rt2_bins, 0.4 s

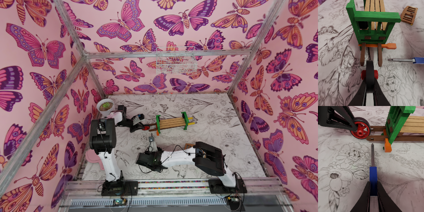R 220 115 43, 77 7 -63, 14 -99 6, 15. L 372 192 57, 10 -76 -64, -99 -14 1, 14. Camera -125 71 887, 64 0 -77, -2 -100 -2

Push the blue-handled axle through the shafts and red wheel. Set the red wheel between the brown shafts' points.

0 128 128 128 127 128 129 255 128 128 128 128 128 128 255
